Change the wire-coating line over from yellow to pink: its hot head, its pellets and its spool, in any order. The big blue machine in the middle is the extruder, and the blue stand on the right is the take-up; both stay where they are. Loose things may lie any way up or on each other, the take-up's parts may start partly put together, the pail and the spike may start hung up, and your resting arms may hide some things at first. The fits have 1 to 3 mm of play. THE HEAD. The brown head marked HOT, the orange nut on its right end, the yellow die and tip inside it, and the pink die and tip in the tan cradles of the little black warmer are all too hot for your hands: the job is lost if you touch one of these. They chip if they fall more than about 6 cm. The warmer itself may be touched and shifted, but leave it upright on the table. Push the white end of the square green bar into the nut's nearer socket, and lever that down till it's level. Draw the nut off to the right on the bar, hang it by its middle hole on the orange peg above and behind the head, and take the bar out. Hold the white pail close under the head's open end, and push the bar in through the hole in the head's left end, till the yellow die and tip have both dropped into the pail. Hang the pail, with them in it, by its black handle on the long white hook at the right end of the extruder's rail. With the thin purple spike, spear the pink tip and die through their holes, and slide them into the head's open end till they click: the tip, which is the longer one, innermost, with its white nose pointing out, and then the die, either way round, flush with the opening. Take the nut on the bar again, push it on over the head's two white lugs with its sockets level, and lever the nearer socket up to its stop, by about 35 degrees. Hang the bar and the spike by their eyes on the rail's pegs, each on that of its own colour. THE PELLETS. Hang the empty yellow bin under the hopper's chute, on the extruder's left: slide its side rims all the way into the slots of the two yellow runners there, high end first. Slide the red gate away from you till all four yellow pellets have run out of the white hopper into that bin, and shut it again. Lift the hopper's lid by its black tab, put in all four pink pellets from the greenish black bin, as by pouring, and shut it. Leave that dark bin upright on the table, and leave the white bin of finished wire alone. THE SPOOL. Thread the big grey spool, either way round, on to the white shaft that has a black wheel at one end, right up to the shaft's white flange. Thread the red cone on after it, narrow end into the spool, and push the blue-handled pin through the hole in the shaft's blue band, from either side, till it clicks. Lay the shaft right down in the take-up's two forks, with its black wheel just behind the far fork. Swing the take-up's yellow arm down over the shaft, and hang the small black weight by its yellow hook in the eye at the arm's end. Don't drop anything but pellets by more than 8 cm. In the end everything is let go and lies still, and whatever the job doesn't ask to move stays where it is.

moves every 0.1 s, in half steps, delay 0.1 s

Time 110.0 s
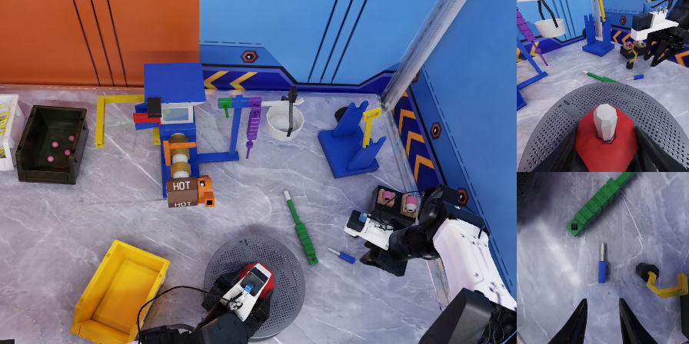C559 R588694315469594515544500590036 L526680296557539573578504437064

L499512498
L499506498
hold
hold
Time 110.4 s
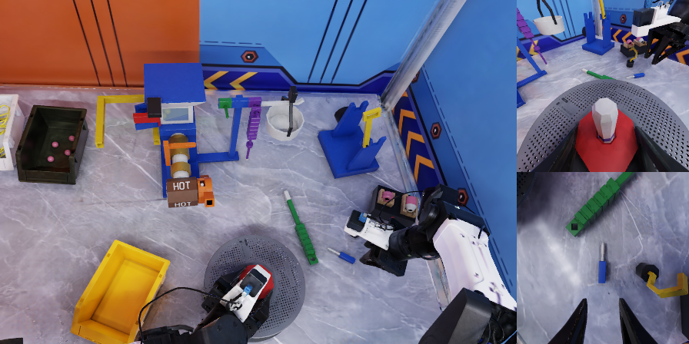C559 R588694315469594515544500590036 L526681296557539573578504437064

hold
hold
hold
L499502498500500500523
